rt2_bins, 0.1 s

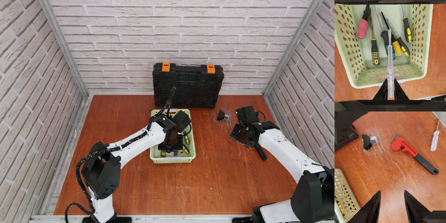R 339 -275 132, 44 -13 -89, -50 -85 -13, 46. L 288 38 123, 21 -11 -97, -5 -99 10, 13. Camera -129 64 891, 64 0 -77, -1 -100 0

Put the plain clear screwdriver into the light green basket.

0 128 117 127 125 125 124 127 139 124 128 127 129 139 255
